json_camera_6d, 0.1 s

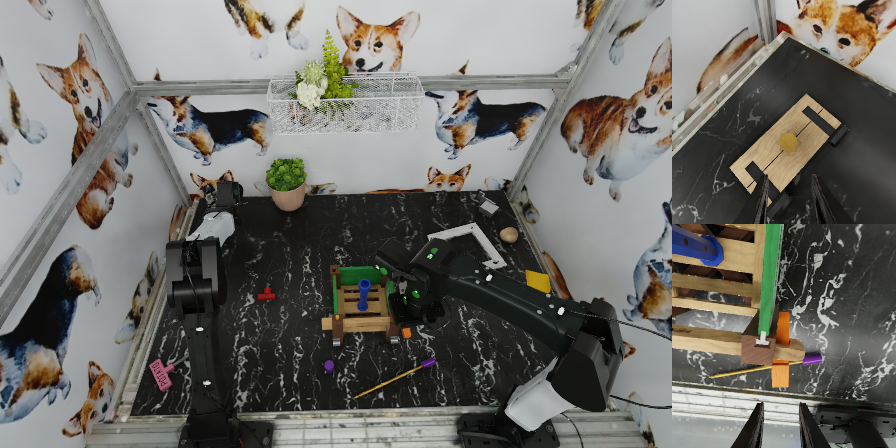R 164 218 771, 1 62 78, 99 -14 9, 26. L -359 -8 1086, -44 3 90, 78 -47 40, 32. Camera 891, -1 -64 -76
{"right": {"position": [0.164, 0.218, 0.771], "rotation": [-0.166, -0.770, 0.616, 0.986, -0.138, 0.093], "gripper": 0.026}, "left": {"position": [-0.359, -0.008, 1.086], "rotation": [-0.435, -0.882, -0.183, 0.785, -0.471, 0.403], "gripper": 0.032}}

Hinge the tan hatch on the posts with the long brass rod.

{"right": {"position": [0.164, 0.218, 0.771], "rotation": [-0.165, -0.770, 0.617, 0.986, -0.138, 0.092], "gripper": 0.025}, "left": {"position": [-0.362, -0.007, 1.095], "rotation": [-0.432, -0.883, -0.182, 0.787, -0.468, 0.402], "gripper": 0.032}}
